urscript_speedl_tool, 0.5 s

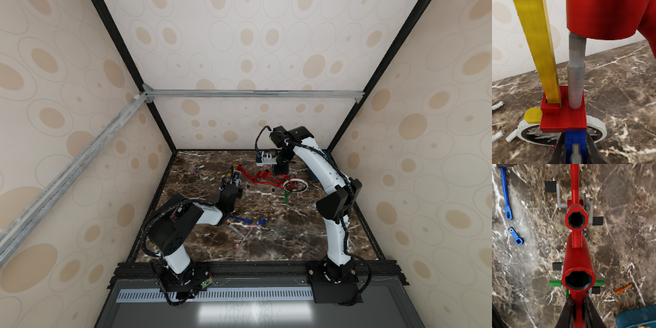R 146 576 428, -16 99 5, 18 -2 98, 12. L -56 671 453, 9 28 96, 97 21 -15, 13. Camera 793, 1 76 65, 100 -1 0

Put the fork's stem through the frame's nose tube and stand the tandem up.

speedl(in_tool([0.000, 0.000, -0.001, -0.01, -0.01, 0.00]), a=5) # right
rq_move(255) # right
speedl(in_tool([0.001, 0.000, 0.001, 0.00, 0.01, 0.00]), a=5) # left
rq_move(255) # left
